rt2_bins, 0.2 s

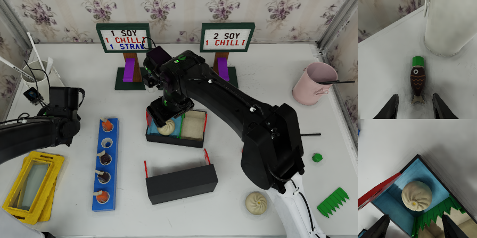R 373 26 77, 6 18 -98, 63 -77 -10, 68. L 386 382 45, 48 57 -66, 76 -65 0, 45. Camera 8 -9 717, 49 0 -87, 0 -100 0

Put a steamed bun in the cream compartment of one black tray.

0 129 130 119 128 128 131 47 128 128 128 128 128 128 122
